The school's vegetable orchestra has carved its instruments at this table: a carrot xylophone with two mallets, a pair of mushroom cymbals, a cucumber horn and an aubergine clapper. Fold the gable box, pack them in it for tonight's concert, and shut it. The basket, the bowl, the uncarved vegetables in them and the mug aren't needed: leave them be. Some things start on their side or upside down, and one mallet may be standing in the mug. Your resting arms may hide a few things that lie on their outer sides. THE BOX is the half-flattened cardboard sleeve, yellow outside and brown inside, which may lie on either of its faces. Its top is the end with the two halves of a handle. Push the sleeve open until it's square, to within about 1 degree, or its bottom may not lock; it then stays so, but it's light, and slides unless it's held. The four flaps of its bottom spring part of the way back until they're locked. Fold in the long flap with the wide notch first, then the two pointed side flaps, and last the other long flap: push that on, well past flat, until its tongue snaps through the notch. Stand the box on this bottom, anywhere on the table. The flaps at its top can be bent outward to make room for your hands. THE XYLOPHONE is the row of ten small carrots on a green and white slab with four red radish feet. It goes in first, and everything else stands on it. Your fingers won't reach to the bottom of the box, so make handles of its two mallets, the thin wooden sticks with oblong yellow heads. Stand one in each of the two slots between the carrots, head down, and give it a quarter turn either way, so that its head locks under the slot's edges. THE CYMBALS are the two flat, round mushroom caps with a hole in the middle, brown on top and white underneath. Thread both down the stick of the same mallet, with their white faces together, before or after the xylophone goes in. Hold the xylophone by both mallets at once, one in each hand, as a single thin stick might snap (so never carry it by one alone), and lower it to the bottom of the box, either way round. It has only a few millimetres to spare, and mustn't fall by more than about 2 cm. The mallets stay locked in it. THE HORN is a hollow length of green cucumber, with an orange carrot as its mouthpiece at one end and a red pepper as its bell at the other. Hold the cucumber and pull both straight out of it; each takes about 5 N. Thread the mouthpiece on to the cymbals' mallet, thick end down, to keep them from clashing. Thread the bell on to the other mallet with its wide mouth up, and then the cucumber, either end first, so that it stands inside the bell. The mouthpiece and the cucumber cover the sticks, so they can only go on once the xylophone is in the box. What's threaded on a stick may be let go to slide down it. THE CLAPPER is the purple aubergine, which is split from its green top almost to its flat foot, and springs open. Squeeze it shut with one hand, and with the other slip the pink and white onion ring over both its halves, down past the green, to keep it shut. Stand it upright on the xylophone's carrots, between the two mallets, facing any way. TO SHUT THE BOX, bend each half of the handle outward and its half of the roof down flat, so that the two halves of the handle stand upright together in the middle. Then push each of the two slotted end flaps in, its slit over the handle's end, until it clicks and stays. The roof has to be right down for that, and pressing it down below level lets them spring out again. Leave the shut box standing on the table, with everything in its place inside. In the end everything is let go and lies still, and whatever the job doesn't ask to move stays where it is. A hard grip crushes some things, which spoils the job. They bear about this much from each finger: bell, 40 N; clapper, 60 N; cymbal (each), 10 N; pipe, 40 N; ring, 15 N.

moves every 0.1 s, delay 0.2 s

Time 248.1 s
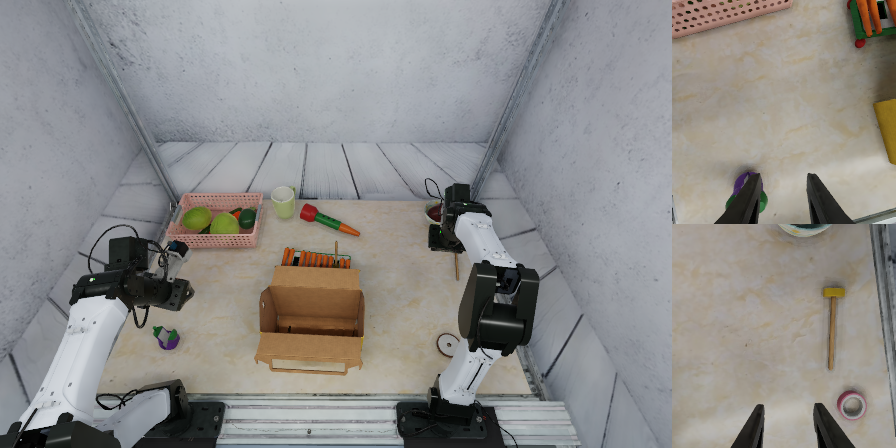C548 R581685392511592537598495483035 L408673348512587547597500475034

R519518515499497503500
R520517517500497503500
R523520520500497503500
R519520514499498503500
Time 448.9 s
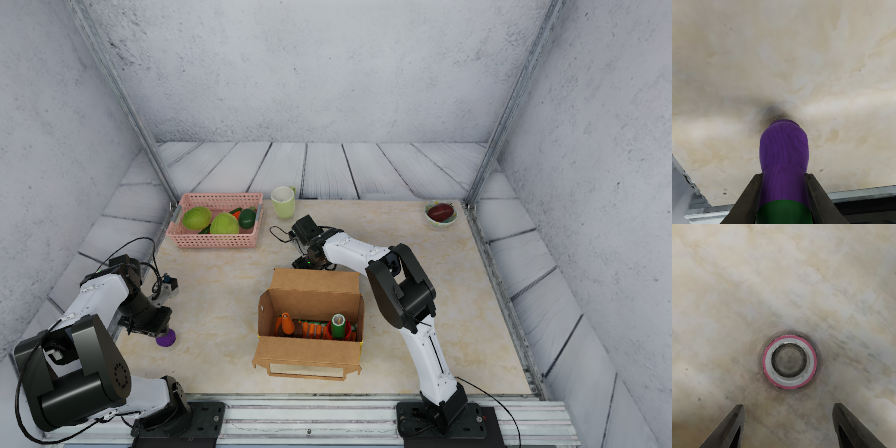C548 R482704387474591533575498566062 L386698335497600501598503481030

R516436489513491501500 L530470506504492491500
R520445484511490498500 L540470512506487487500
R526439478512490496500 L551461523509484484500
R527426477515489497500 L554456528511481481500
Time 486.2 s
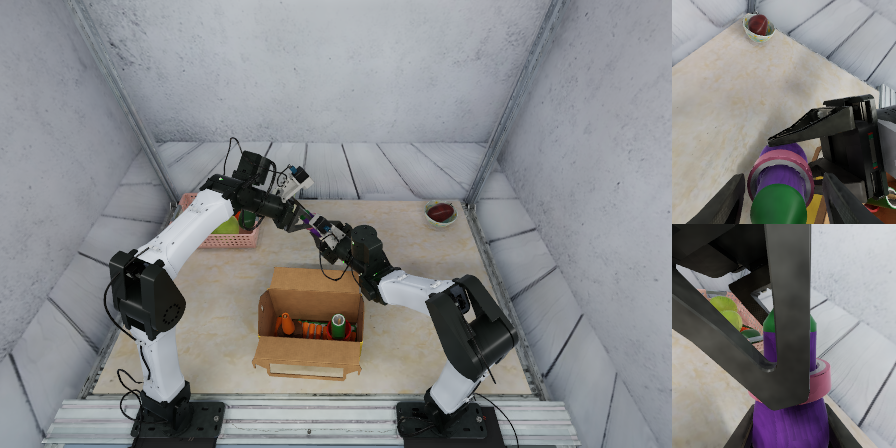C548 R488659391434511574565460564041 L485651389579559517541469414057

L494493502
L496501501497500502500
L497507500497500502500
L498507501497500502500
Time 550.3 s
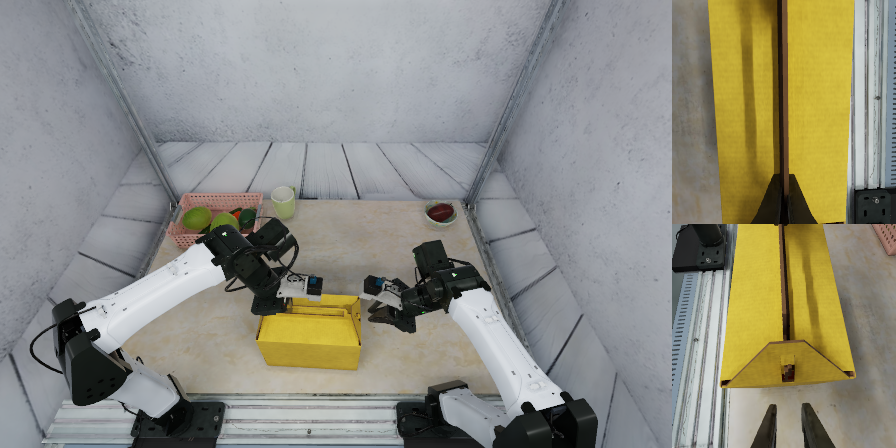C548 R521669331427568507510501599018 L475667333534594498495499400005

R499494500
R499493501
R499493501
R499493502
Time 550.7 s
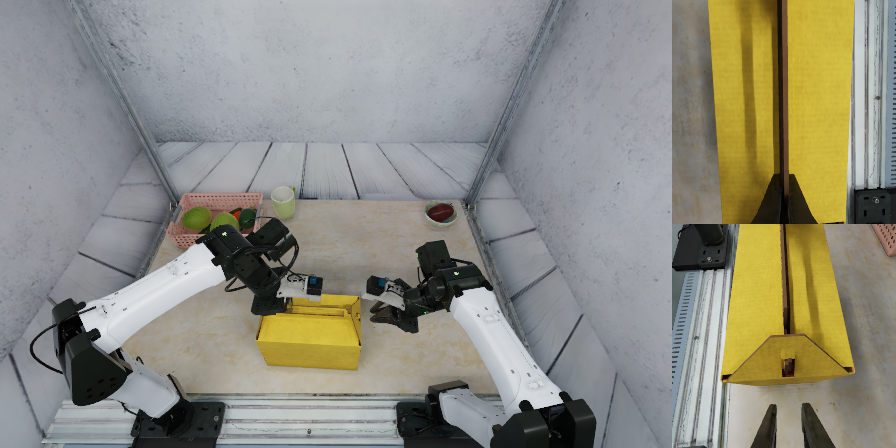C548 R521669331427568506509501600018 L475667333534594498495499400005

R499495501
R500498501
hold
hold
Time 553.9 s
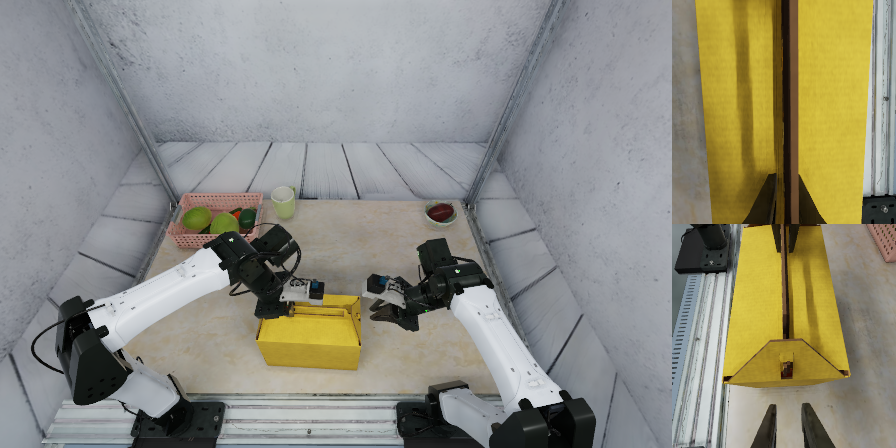C548 R521667331426567506508500600018 L476672334533594497495499400012

L498501498
L498500497
L498499497
L499499498
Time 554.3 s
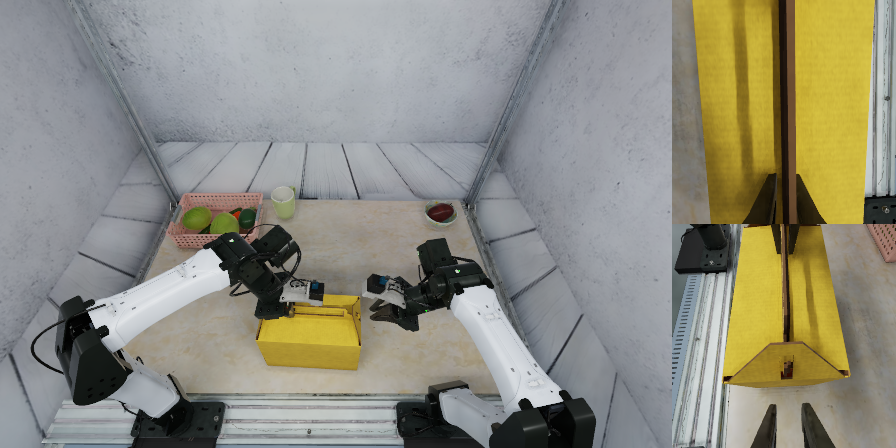C548 R521667331426567506508500600018 L476673334534594497495499400012

L499498499
hold
hold
hold
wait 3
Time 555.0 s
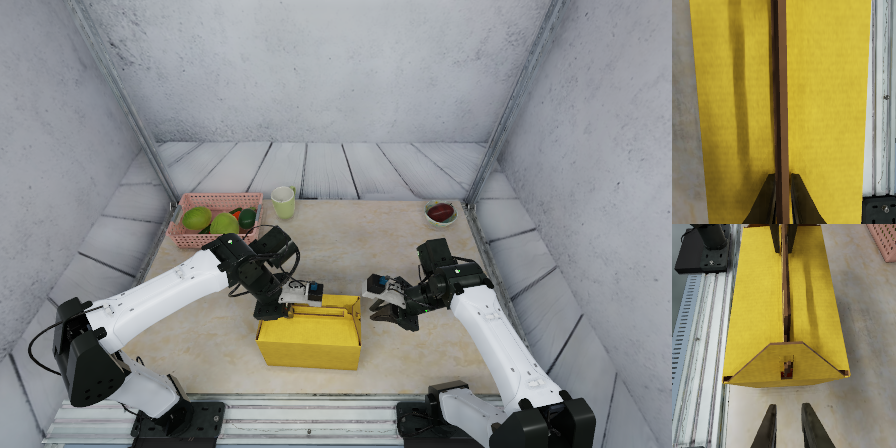C548 R521667331426567506508500600018 L475673333533594497494499400012

hold
L501500500
hold
L501501500
L501502501
L501502501
L501502501
L501495500
L501489500
L500475501500499500518
L499462503500499500518
R515482498 L484456502
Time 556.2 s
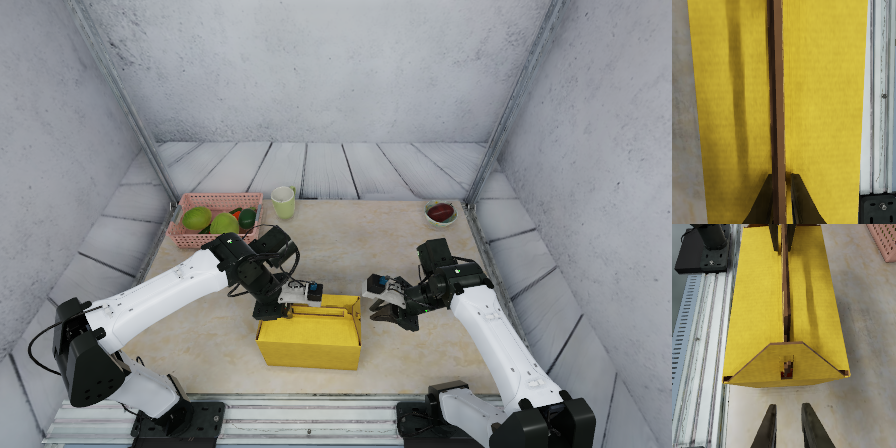C548 R521667331426567506508500600018 L475670333534594498494499400020

R530464497 L467459501497499503496
R525467495 L454476499495499502495
R510484486498495501500 L451485495495501498494
R497500479495493501500 L461493492495503497495
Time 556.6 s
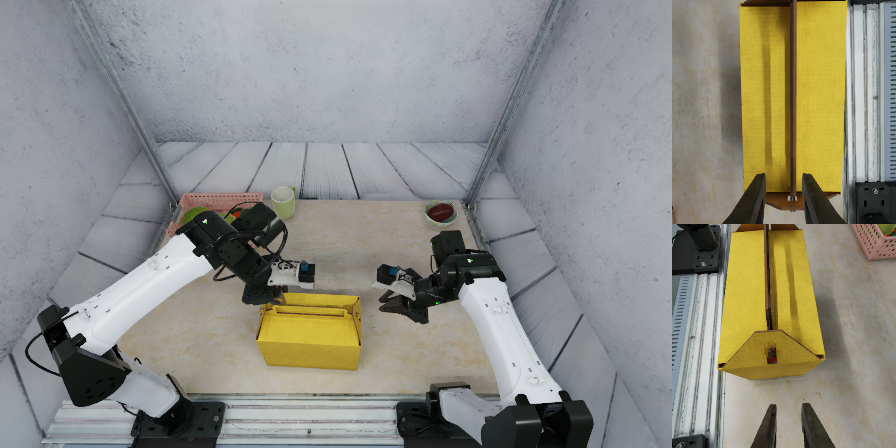C548 R529658336427567514515496599018 L469655337537593502498503400025

R497502486496495501500 L468500491496504490500
R497501491498496501500 L473506493496505483500
R497501493498497501500 L482508495496504486500
R497501495 L489503498499505483500
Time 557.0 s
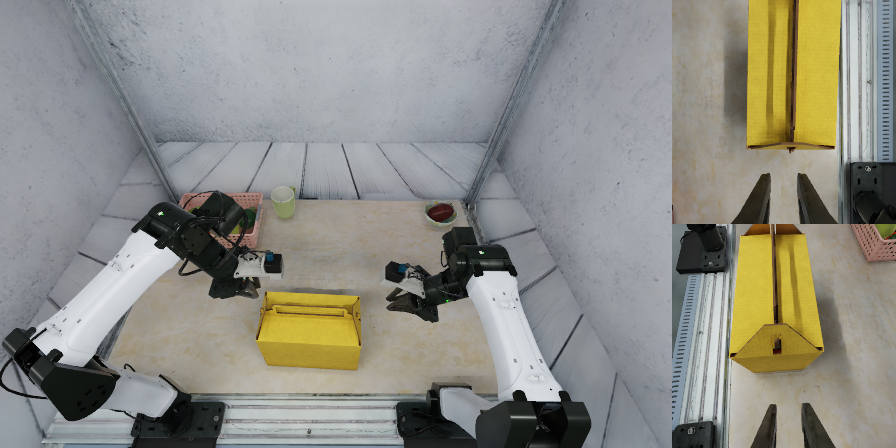C548 R529658332427568508510499599018 L455654335544590499500499400020

R498501497 L494501498500507481500
R498501498 L489504499499505481500
L494501500500505486500
L498499498500506487500
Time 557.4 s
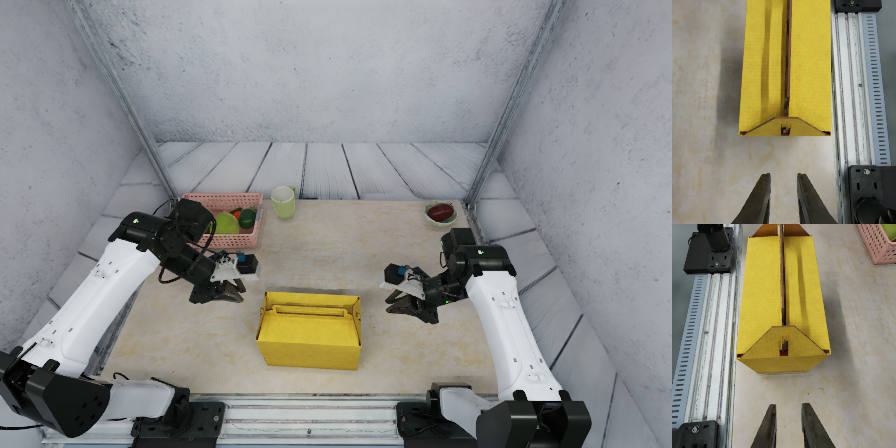C548 R529658331426567506508500600018 L448655336557582498500498400020

L498499497500504488500
L495502496498503489500
L495502495497502489500
L496500495497503490500
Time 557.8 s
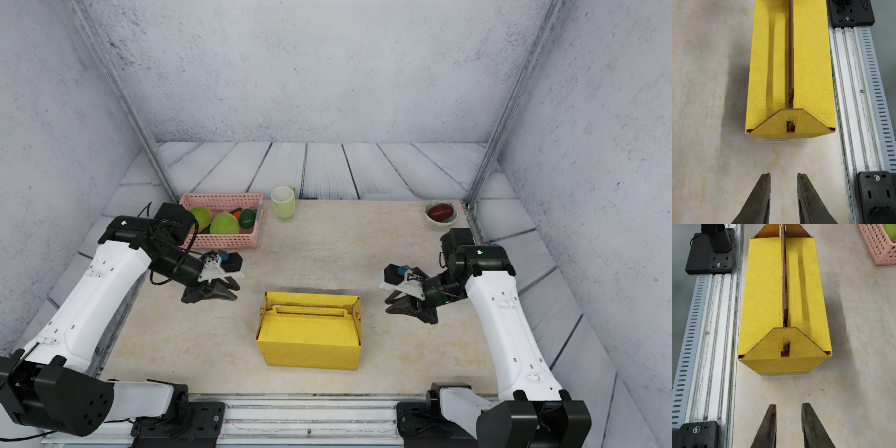C548 R528658331426567506508500600018 L446656337565576499497500400020

L495501495497502490500
L496501495496502490500
L499502495495502492500
L502502495495502494500
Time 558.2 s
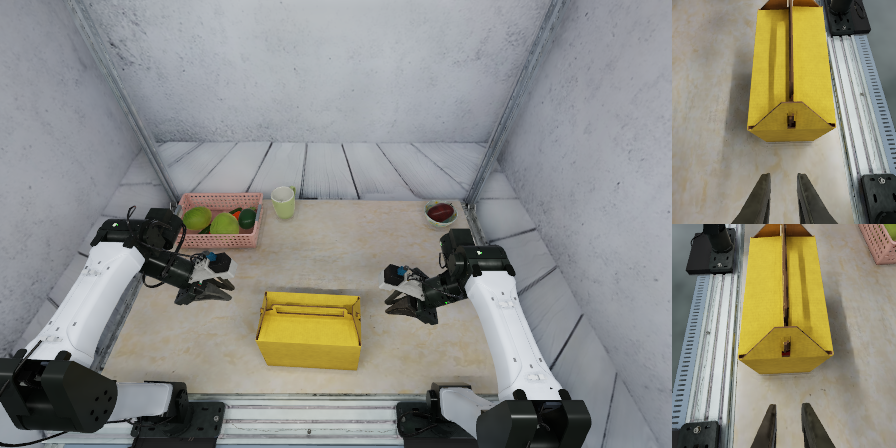C548 R528658331426567506508500600018 L443655337571571500497502400020

L503502496495502496500
L502502496494501497500
L502502497494500497500
L502502497494500497500
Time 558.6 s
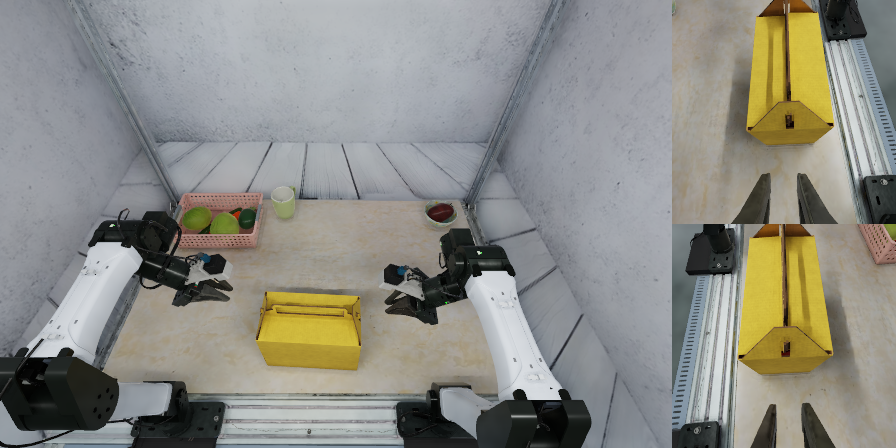C548 R528658331426567506508500600018 L443655336572569499495504400020

L502502498495499498500
L501502498496499499500
hold
hold
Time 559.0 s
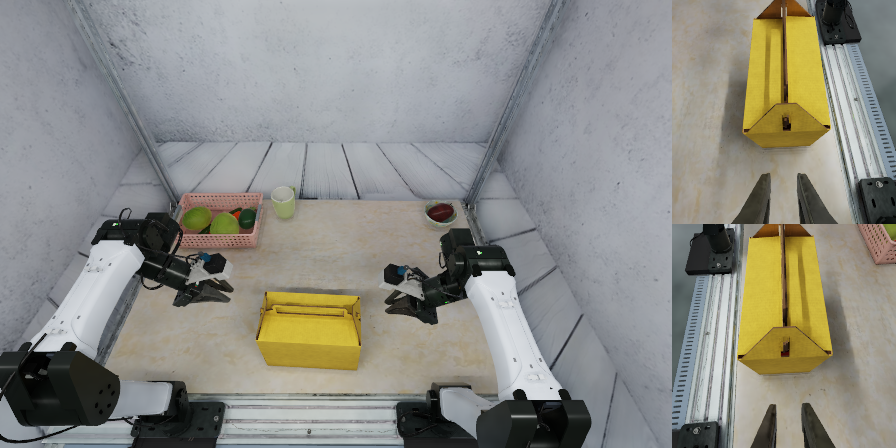C548 R528658331426567506508500600018 L443656336574568496495500400020

hold
hold
hold
hold
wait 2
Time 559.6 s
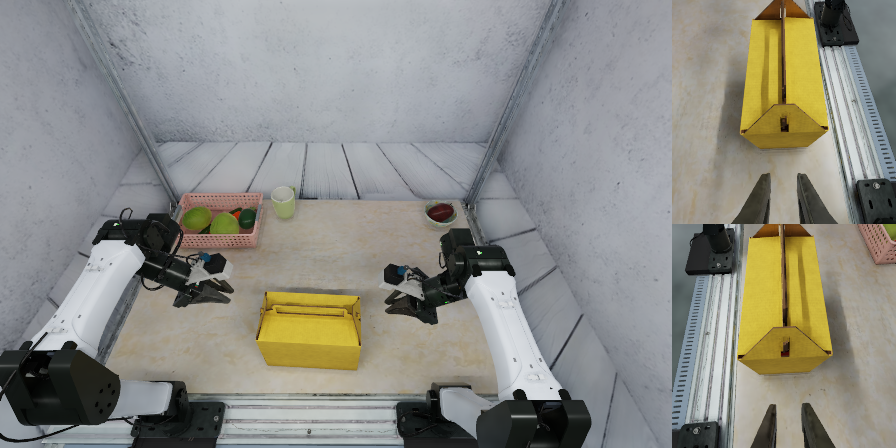C548 R528658331426567506508500600018 L444656336574567495495499400020

hold
hold
hold
hold
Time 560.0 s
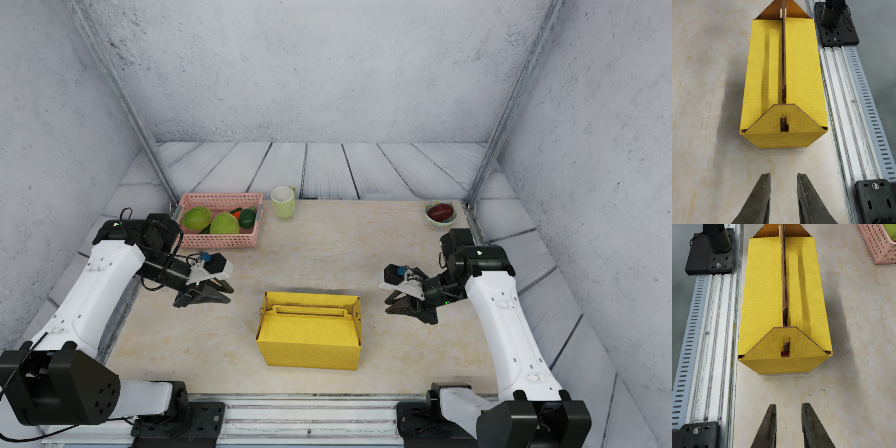C548 R528658331426567506508500600018 L444656335574567495495498400020

hold
hold
hold
hold
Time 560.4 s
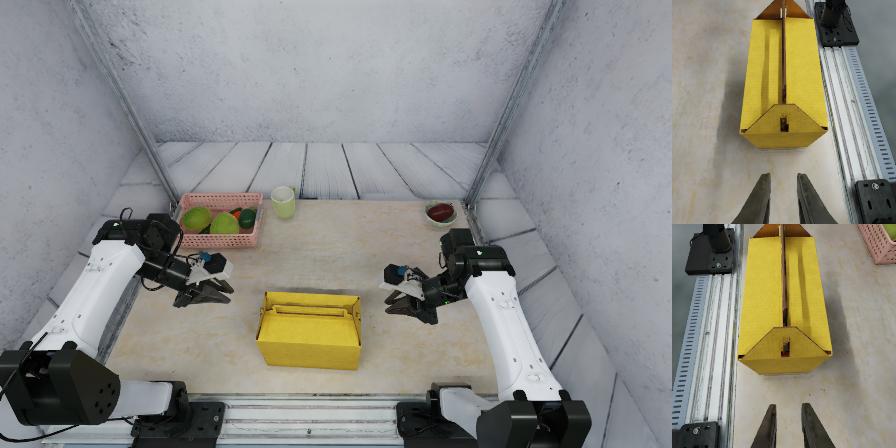C548 R528658331426567506508500600018 L444656335574567495495498400020

done
